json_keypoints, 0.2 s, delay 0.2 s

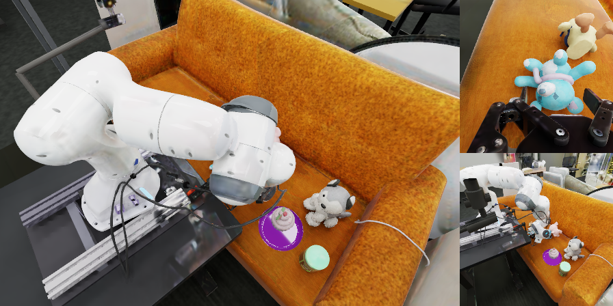R 360 15 41, 5 77 -64, 99 5 14, 88. Camera 1 -451 1056, 35 43 -83, 78 -63 0
{"arm": {"points": [354.6, -76.5, 118.3, 307.2, 12.5, 33.8, 413.8, 18.2, 48.8]}}

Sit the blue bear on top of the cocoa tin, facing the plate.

{"arm": {"points": [358.4, -66.5, 106.5, 314.7, 21.9, 21.5, 414.7, 27.3, 35.8]}}
